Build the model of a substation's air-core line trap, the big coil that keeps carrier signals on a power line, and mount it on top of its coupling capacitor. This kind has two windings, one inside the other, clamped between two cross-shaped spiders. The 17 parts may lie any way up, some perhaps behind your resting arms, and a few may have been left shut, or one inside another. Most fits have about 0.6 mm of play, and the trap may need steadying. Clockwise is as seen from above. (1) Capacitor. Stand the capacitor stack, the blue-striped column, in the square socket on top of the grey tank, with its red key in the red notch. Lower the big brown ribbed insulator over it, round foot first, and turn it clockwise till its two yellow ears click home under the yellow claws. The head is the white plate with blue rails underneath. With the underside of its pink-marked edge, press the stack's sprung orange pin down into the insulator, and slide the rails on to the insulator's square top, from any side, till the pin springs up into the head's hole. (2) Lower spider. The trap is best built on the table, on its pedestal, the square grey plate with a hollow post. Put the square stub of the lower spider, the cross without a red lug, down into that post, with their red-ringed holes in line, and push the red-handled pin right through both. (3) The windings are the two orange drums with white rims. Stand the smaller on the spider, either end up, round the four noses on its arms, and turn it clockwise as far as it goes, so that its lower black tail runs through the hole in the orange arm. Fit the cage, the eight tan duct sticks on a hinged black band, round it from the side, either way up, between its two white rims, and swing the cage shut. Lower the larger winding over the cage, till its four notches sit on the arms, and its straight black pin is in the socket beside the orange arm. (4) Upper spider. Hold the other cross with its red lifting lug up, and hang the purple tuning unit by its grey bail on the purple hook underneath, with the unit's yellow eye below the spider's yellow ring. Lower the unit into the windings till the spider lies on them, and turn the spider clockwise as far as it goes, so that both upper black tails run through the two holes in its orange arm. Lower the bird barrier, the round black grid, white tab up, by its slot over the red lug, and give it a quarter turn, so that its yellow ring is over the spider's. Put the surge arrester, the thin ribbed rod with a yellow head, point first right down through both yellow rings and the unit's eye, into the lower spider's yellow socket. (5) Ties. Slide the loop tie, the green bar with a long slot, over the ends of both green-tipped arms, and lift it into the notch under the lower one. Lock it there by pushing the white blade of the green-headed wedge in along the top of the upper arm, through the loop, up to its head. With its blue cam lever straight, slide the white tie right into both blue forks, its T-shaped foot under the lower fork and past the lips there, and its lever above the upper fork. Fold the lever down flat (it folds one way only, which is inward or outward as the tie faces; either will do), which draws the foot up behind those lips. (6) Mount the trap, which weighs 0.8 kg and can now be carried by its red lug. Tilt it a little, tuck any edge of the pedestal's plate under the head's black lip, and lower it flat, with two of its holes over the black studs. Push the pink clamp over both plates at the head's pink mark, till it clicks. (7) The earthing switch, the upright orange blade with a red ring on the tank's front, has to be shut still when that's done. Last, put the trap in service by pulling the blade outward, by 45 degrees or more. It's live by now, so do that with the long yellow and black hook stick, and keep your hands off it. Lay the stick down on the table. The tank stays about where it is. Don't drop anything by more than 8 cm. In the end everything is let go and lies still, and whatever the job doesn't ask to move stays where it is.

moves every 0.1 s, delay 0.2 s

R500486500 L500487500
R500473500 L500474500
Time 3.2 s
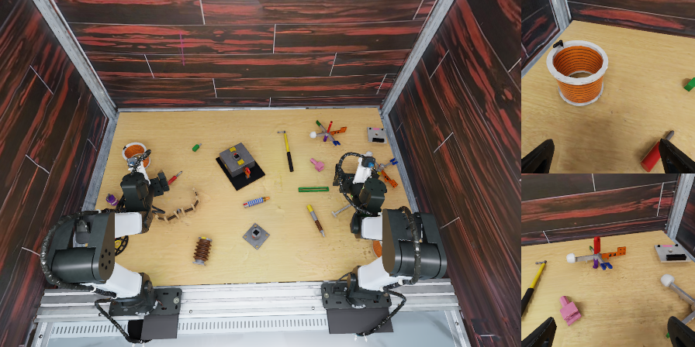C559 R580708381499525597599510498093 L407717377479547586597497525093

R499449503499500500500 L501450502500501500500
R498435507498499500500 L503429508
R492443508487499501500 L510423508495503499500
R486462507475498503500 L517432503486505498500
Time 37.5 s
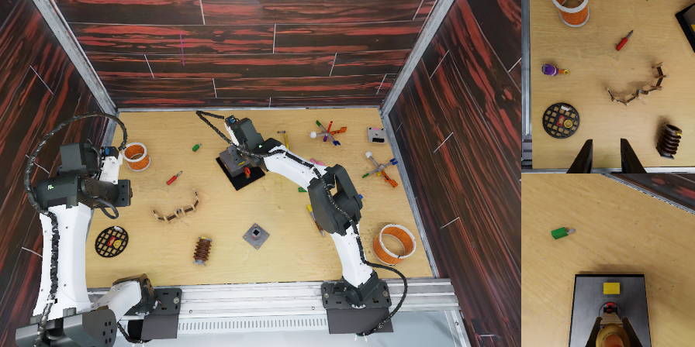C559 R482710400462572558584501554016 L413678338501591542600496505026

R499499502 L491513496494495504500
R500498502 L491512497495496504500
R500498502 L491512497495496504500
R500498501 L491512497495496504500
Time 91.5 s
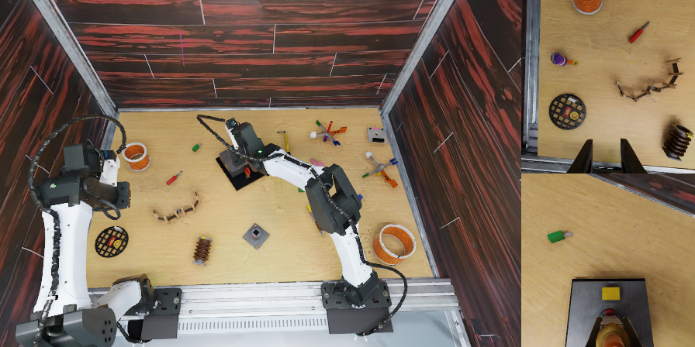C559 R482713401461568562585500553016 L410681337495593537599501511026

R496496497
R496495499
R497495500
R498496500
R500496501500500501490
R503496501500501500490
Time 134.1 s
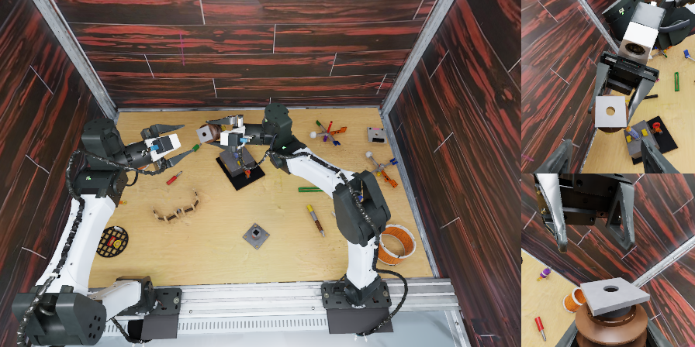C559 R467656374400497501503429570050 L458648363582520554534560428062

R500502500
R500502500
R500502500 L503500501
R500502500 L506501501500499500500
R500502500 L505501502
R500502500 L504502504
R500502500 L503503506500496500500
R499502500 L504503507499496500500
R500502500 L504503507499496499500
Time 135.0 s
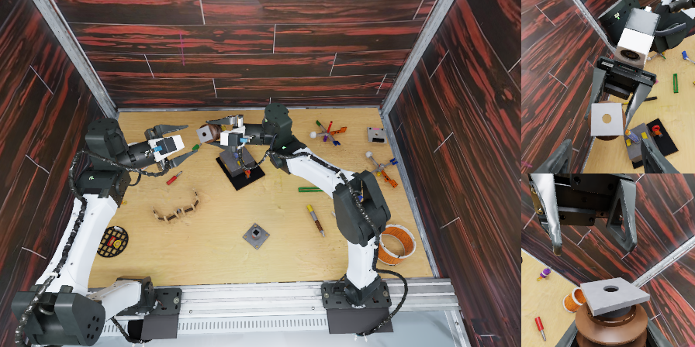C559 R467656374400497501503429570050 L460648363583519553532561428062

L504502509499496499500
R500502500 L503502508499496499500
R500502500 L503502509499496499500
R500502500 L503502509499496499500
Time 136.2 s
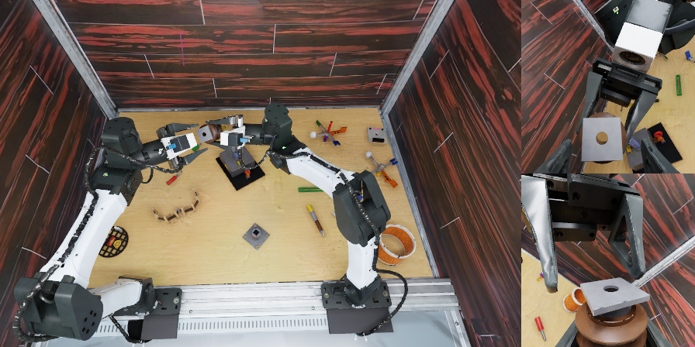C559 R467656374400497501503429570050 L466650366582519553532561428062

L503496508500496499500
L503496508500496499500
L502496508500497499500
L500494507501496499500
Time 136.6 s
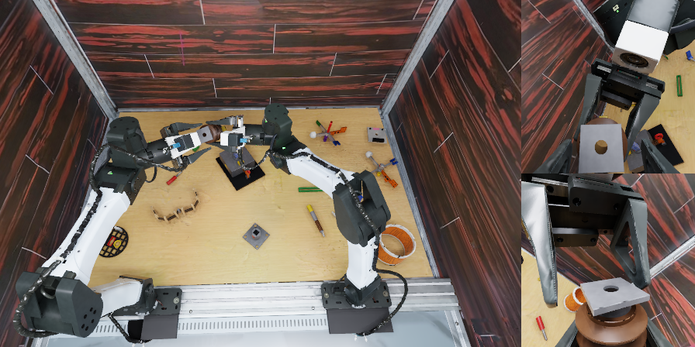C559 R467656374400497501503429570050 L468651368582520553532561427062

L499493506501497499500
L498491505501497499500
L498492505501497499500
L498492504501497499500
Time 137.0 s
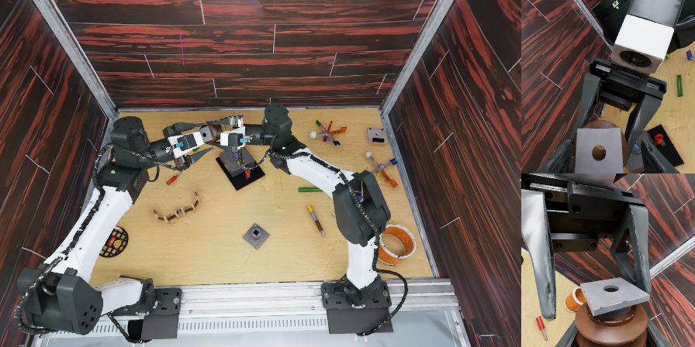C559 R467656374400497501503429571050 L469652368582520553532560427062

L498491504501497499500
L498491504501497499500
L498491504501497499500
L498491504501497499500
L498491504501497499500
L498491503501498499500
L499492502
L499495501
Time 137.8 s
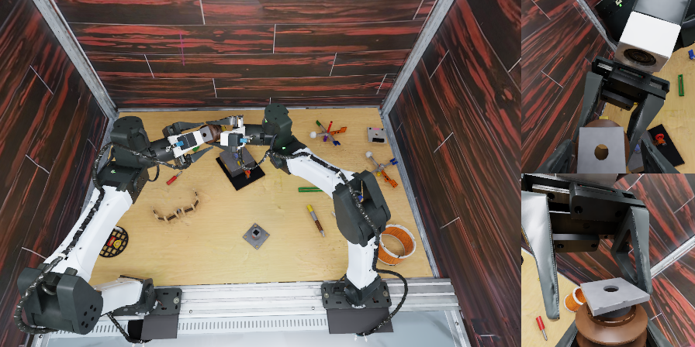C559 R467656374400497501503429571050 L469652369581520555534560427062

L499497501
L499498501
L499498501
L499498501
L499497501
L499497501
L499498501
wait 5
L500499501501499500460
L500499500501500500460
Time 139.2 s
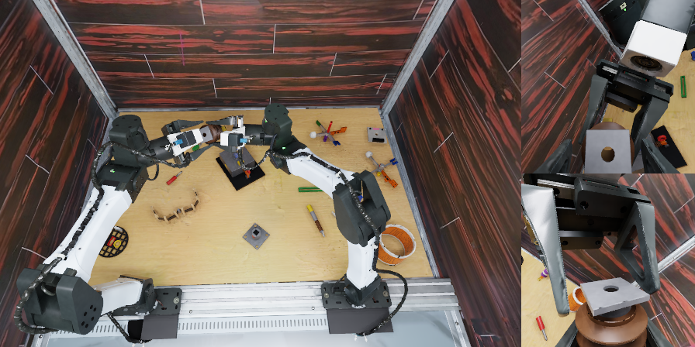C559 R467656374400497501503429571050 L468651369581520555534560428062

L500499500501500500460
L499499501501499500465
L500499500501500500465
L500499501501499500465
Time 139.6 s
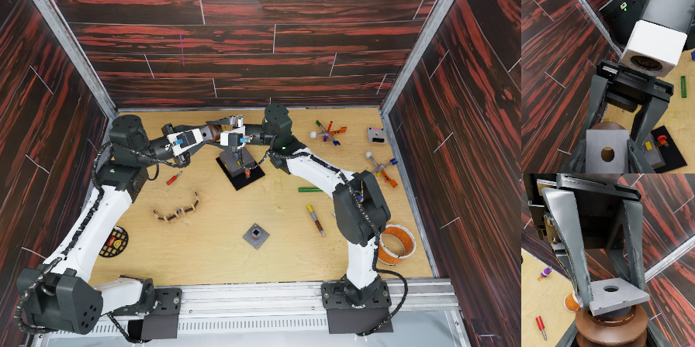C559 R467656375400497502503429570050 L468650369581520555534560428036

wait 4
R500502500
R500503500498500500490
R500503500498500500514
R500503500498500500514
R500503500498500500513
R500503500
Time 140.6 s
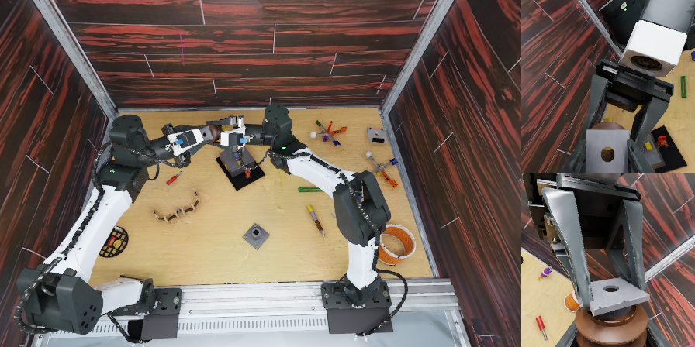C559 R467656374400497502503429570056 L468650370581519556535560428036

L500501497
L500501497
R504501500 L500501497
R509501500 L500501497
R516502499 L500501497
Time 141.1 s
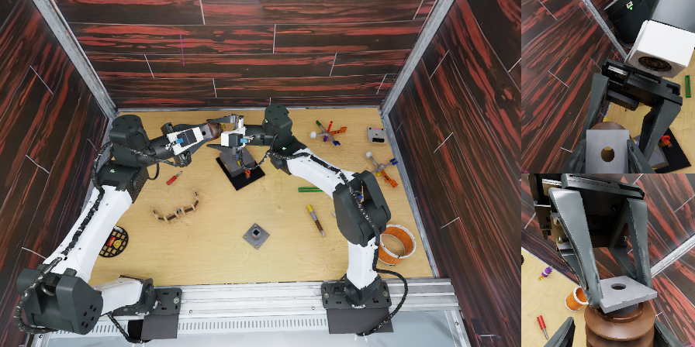C559 R467657374400497502503430571062 L468650370580519557536561429036

R520502499 L500501498
R516501498 L500501498
R513500497 L500501498
R510500496500497500500 L500501498
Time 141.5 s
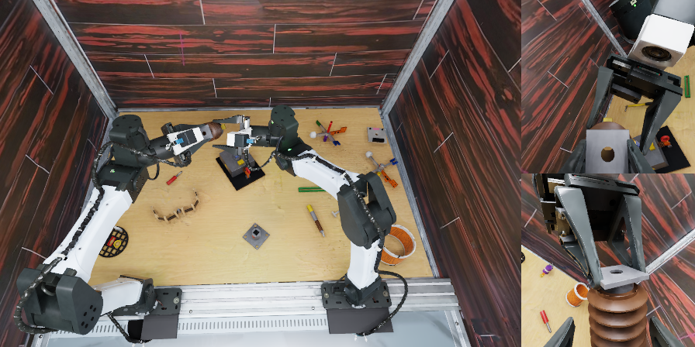C559 R472657375400497504505430572062 L468650370580519557536561429036

R510501496500497500500 L500501497
R511501498 L501501497
R510501498 L501501497
R510502497 L501501497
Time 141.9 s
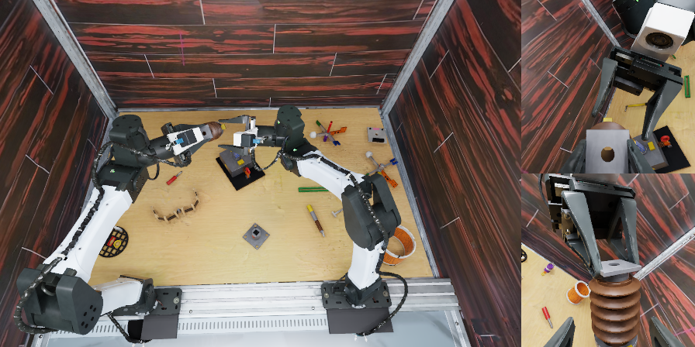C559 R475657375400497503504430571062 L468650370580519557536561429036

R509502497 L501501498
R506501497 L501501498
R503501498 L500501498
R501501498 L500501498
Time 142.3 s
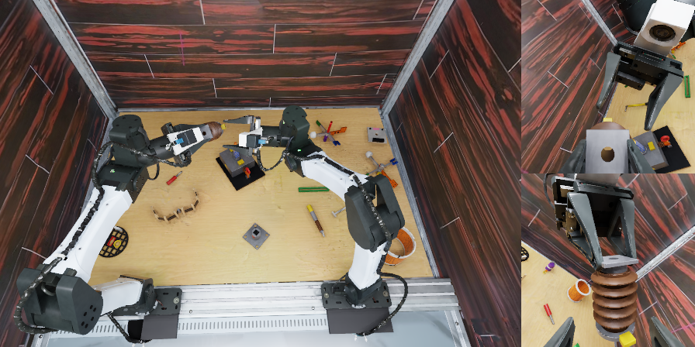C559 R478657374400497503504430571062 L468650370580519557536561429036

R501502498 L501501498
R501502499 L501501497
R501502499 L501501498
R501502499 L500501498
R501502499 L501501498
R501502499 L501501498
R501502499 L501501497
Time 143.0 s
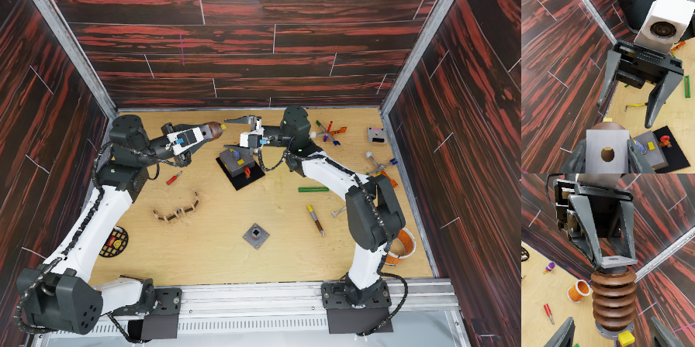C559 R479657374400497503504430571062 L468650370580519557536561429036

R500502500 L500501498
R500502500 L500501498
L501501498
R500502501 L501501497
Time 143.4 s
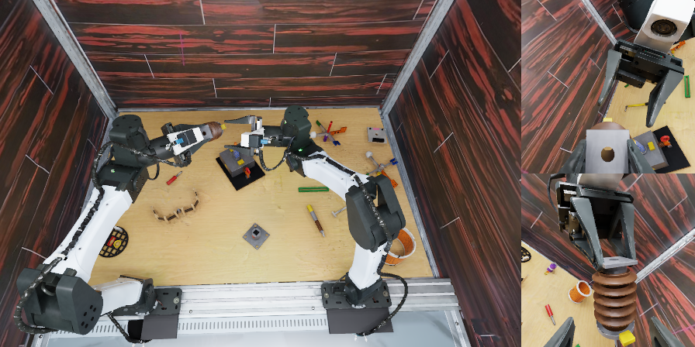C559 R479657374400497502503430571062 L468650370580519557536561429036

R499502501 L501501497
R499502501 L500501498
R500502501 L500501498
R499502501 L501501498
R499502501 L501501498
R500502501 L501501497
R500502501 L500501498
R499502501 L501501498
R499502501 L501501498
R499502501 L501501497
R499502501 L500501498
R505499504497502499500 L500501498
R511497507495504499500 L500501498
R516496511492507498500 L501501498
R518495512490509497500 L501501497
R520498515488512496500 L501501498
R521502517485513496500 L500501498
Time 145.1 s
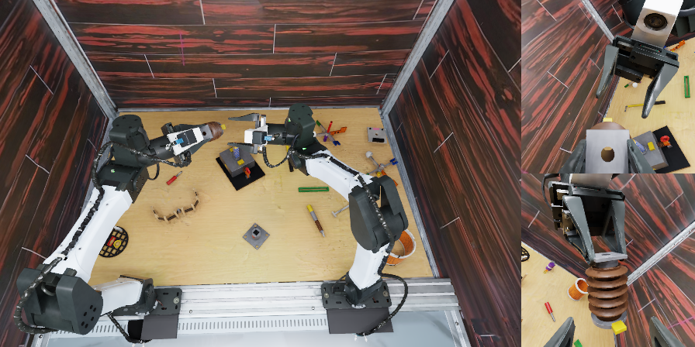C559 R482655376400497505505432573062 L468650370580519557536561429036

R527507521482516495500 L500501498
R531511523479519495500 L501501498
R535514523477520495500 L504507497496502502490
R536514521477521495500 L506512497492503503490
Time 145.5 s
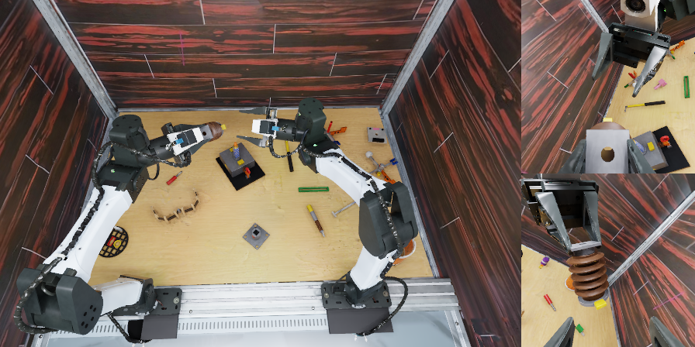C559 R490653380401501517513439578062 L468650370580519556535561429036

R535516518478520495500 L508526496487503505490
R534518515478519495500 L511537495483504507490
R527518511481515496500 L510536496485503507490
R526519509482515496500 L508539494484503508490
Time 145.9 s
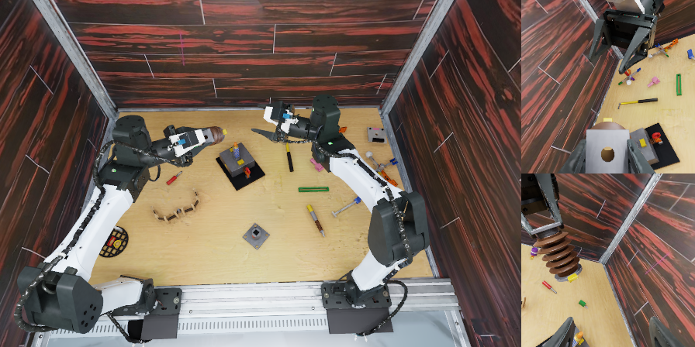C559 R501654386406509534526453584062 L470654369581524553533556424036

R527520507482515496500 L507541492485503509490
R527518505483514496500 L506542492485503509490
R529517504483514497500 L506546489484503510490
R530517502483515497500 L505550486483503510490
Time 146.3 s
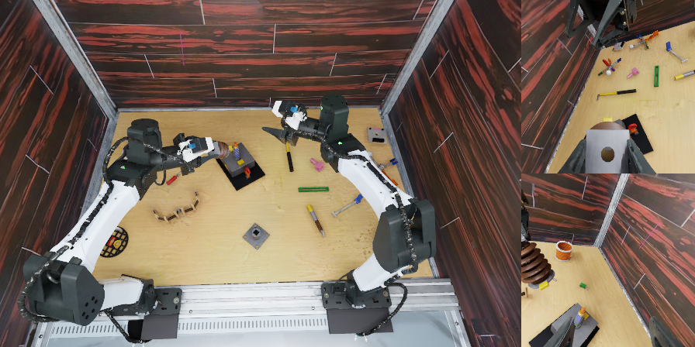C559 R509657389413518545537465586062 L473665367581537545527546415036

R529518501484514497500 L504550484483503510490
R526518499485513497500 L502550483483503510490
R524517498486512497500 L500547482484503510490
R523518498486512497500 L500545481485503510490
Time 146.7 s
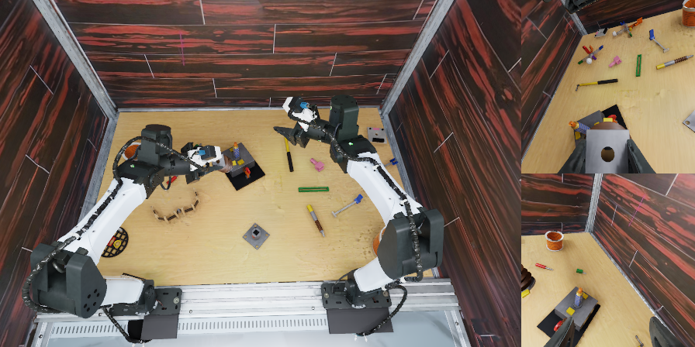C559 R518659390420527554549476584062 L475676363580547537521535409036

R523517497486511497500 L500544480485503509490
R526517496486512497500 L500548477483504510490
R529518494485514497500 L499551473482505511490
R530517492485514497500 L498552471481505512490
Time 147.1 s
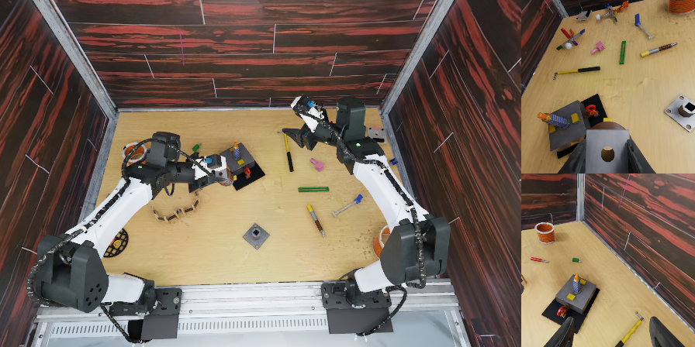C559 R525662389427535559557484580062 L476687359578556528516526405036

R533519489484515497500 L496552468482505512490
R536521487483516496500 L495552467482505511490
R530521488485514496500 L494544471485505510490
R531522484484515496500 L495540478488504508490
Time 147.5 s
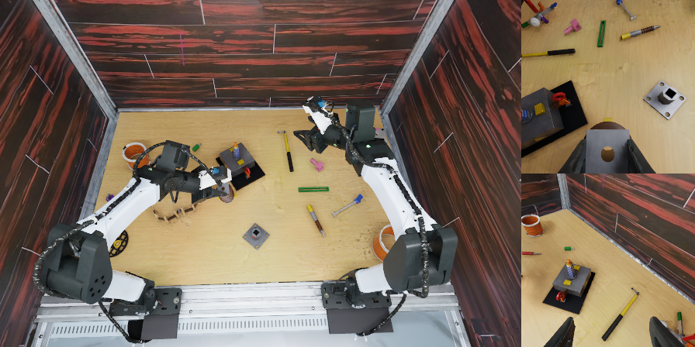C559 R534665387437544564568492573062 L477699352574565516510513401036

R534524481482517496500 L495537484491503506490
R528521484485514497500 L496530487493502504490
R530520481484514496500 L497528490495502503490
R532522477483515496500 L499524494497502503490
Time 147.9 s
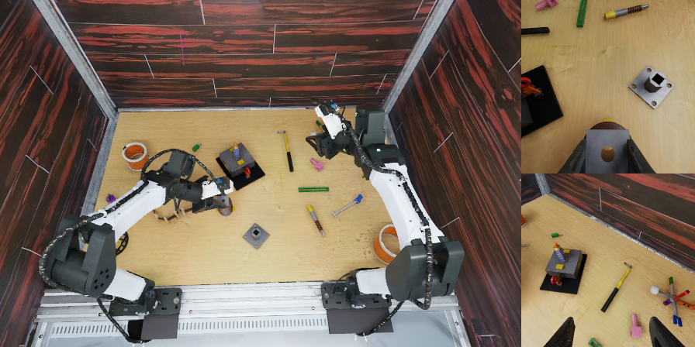C559 R544668383448554566578499562062 L476709347571570508507504400036

R527520480485513496500 L499521495497502502490
R528519476485514496500 L499519494497501502490
R529521472483515496500 L498517494497501502490
R527520475485513497500 L498514493497501502490
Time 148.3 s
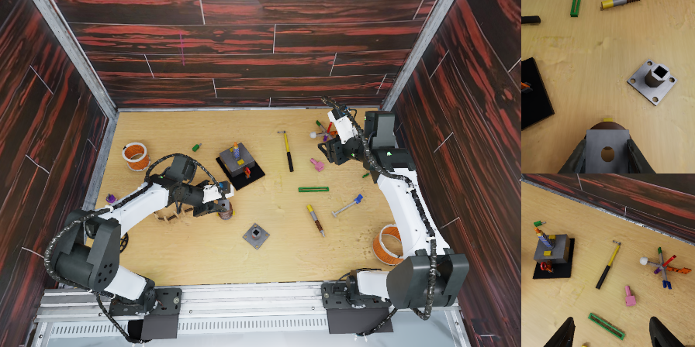C559 R553671378460563566586503550062 L476714347570571507507503400036

R528520471484514496500 L498512494496501503490
R528521468483515496500 L498511493496501503490
R524519470484513496500 L498511493495501503490
R526519467484514496500 L498511492495501503490
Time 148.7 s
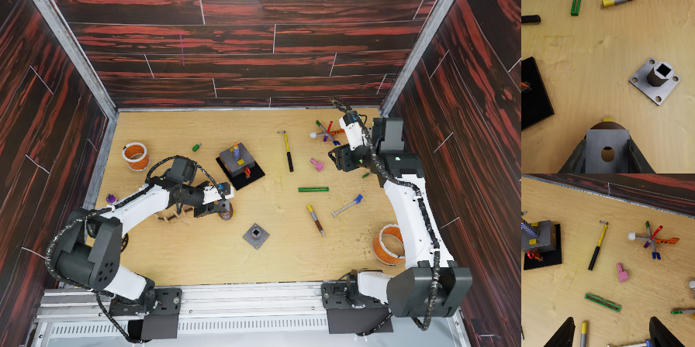C559 R561674371471572563593506537062 L476715347571570508507504400036

R526519463483514496500 L498511492495501503490
R524518466484513496500 L498510492495501503490
R523517463483513496500 L498510492495501503490
R521517463483512496500 L498510492495501502490
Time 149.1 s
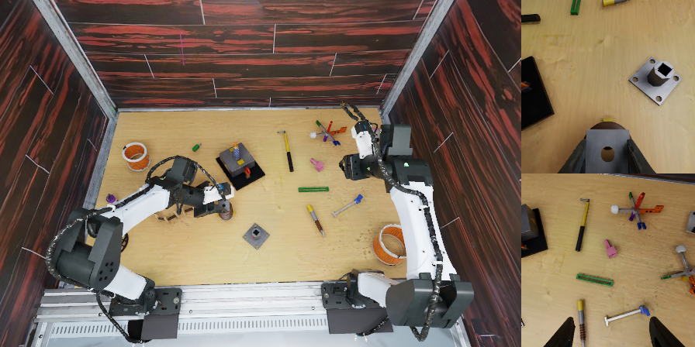C559 R569677363482579558597506522062 L476716347570571508507504400036

R520516463484512496500 L498510492495501502490
R514513472487508497500 L498510492495501503490
R511512475488507497500 L497510492495501503490
R509512477488506498500 L497510492495501503490
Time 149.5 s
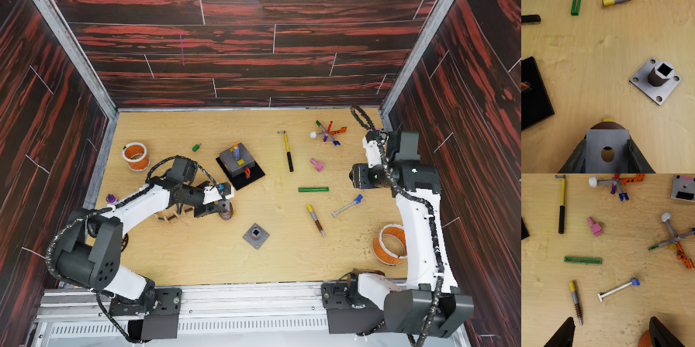C559 R576679354491585551599504509062 L476716347570571508507505400036

R509511478489506498500 L497510492495501503490
R508509480490505498500 L497510492495501503490
R507508482491504498500 L497510492495501503490
R505508486492503498500 L498509492495501502490
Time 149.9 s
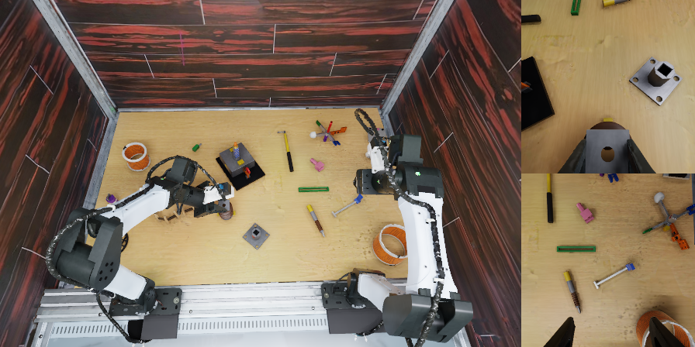C559 R578680349496589546600504503062 L476716347570571508507505400036

R505507487493502498500 L498507493496501502490
R505506486493502498500 L499504495
R506506485493503498500 L499503496
R505506486492503499500 L499503495
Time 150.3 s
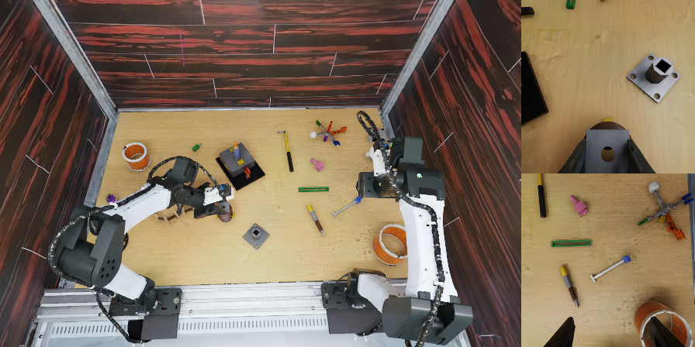C559 R580681347498590543600502499062 L476717346569572506507502400036

R504507489493502499500 L499503495
R502507491494501499500 L499503495
R502506493494500499500 L499503496
R501506494495500499500 L499503496
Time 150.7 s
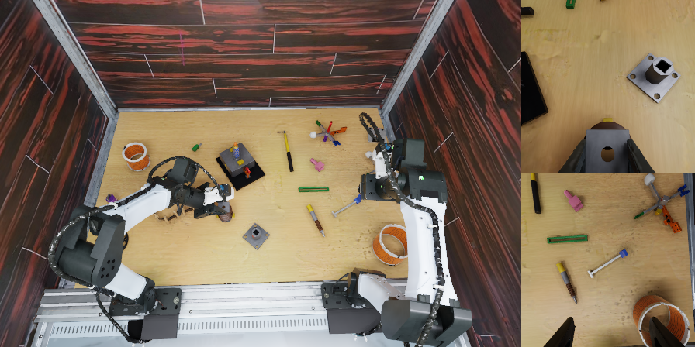C559 R581681344500591542600502496062 L476717346569572506507502400036

R501505494495500499500 L499503496
R501505495495499499500 L499503496
R501506495495499499500 L499503495
R501505495495499499500 L499503496
R501505495495499499500 L499502496
R501505495495499499500 L499502496
R501505495495499499500 L499503496
R501505495495499499500 L499503496
R501505496496499499500 L499503496
R501504498497499500500 L499503496
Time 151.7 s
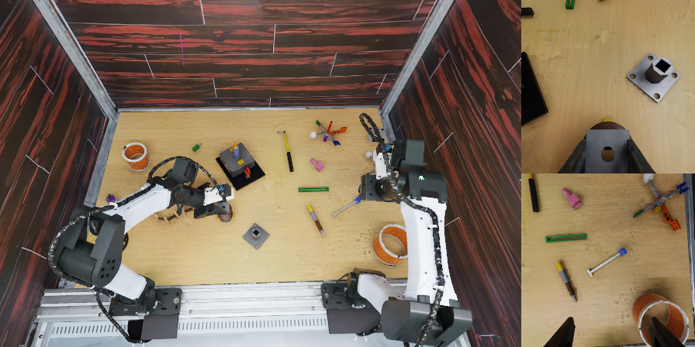C559 R581681344501591540600501496062 L476717346569572506506502400036

R500502499 L499502496
L499502496
L499502496
L499502496
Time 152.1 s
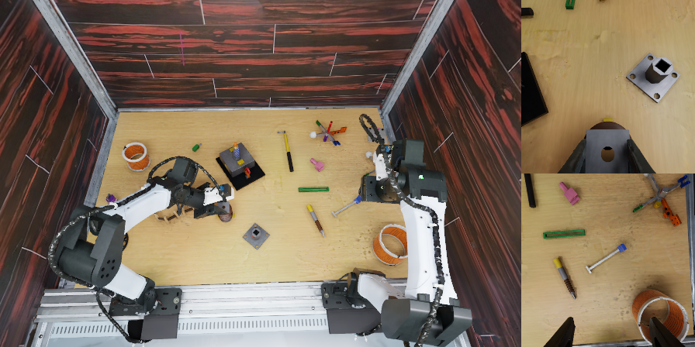C559 R581682343501592538600501495062 L476717346569572506506502400036

L499502496
L503494501501501498490
L506486506504501495490
L506486507505501495516
L506487508505501495516
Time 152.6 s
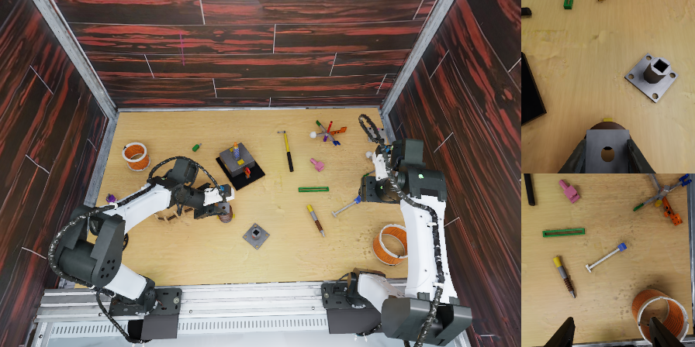C559 R581682343501593538600501496062 L476717346570572505506502400036

L506487508505501495515
L506486509505501495500
L506486509505500495500
L506486509505500495500
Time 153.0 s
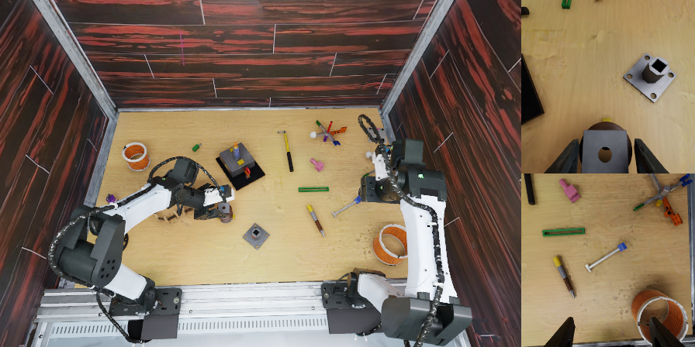C559 R581682343501593537600501496062 L476717345569572505505501400050

L503483510505500495500
L499480510505500494500
L496477511506500494500
L494472512507500494500
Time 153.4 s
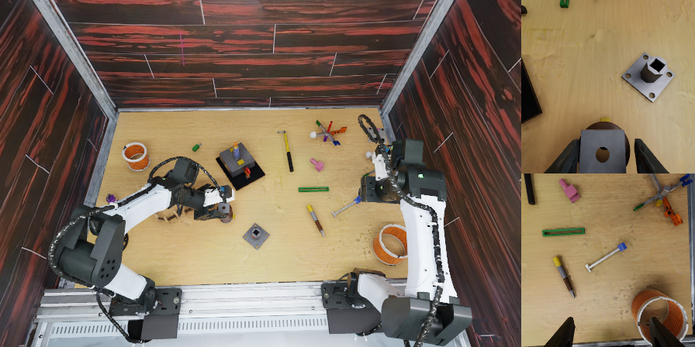C559 R581682343501593537600501496062 L476718344569572503505500400050

L491466512507500494500
L488461511508500494500
L492466510507500494500
L497473508507501494500
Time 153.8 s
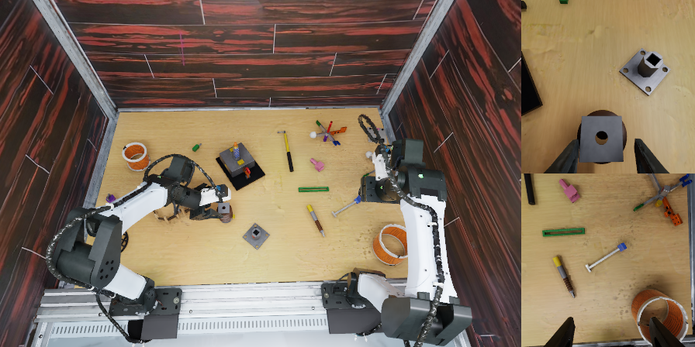C559 R581682343501593537600501496062 L472716344569573503505499400050

L502480507506501494500
L503481509506500494500
L503481511507500494500
L503481511507500494500
